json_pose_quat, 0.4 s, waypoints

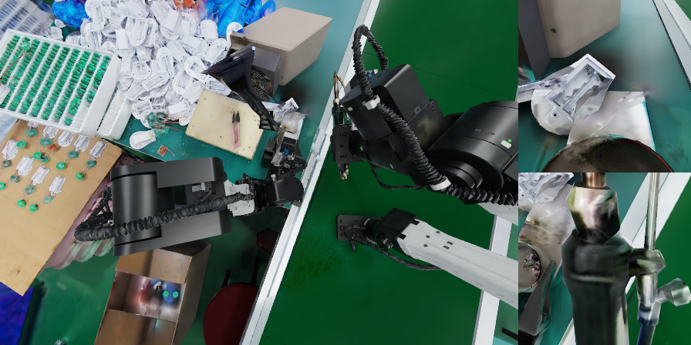R 202 -165 161, 43 7 -90, 17 -99 0, 32. L 238 -61 31, 95 -23 -21, -24 -97 -2, 56. Camera 51 0 552, 17 3 -99, 5 -100 -2
{"right": {"position": [0.202, -0.165, 0.161], "rotation": [0.018, -0.972, -0.085, -0.220], "gripper": 0.032}, "left": {"position": [0.238, -0.061, 0.031], "rotation": [0.066, 0.770, -0.099, 0.627], "gripper": 0.056}}

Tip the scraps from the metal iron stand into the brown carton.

{"right": {"gripper": 0.000}, "left": {"position": [0.237, -0.061, 0.026], "rotation": [0.071, 0.775, -0.100, 0.620], "gripper": 0.080}}
